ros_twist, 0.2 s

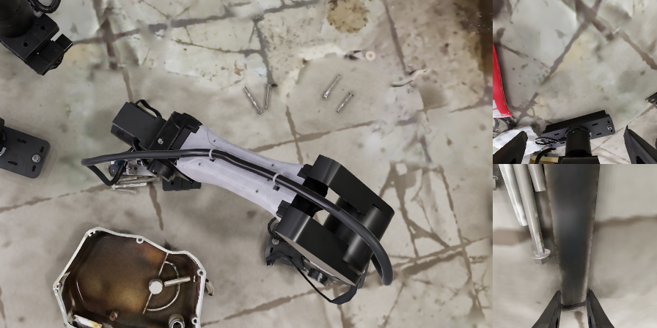R 75 -16 14, 3 -7 -100, 92 40 0, 22. L 156 259 163, 1 -1 -100, -35 -94 0, 91. Camera -20 -8 874, 16 -14 -98, 32 -93 18

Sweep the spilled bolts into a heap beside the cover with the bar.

right_twist: {linear: {x: 0.046, y: -0.017, z: 0.071}, angular: {x: 0.13, y: 0.03, z: -0.23}}
right_gripper: {position: 0.000}
left_twist: {linear: {x: 0.000, y: 0.000, z: 0.000}, angular: {x: 0.00, y: 0.00, z: 0.00}}
left_gripper: {position: 0.092}
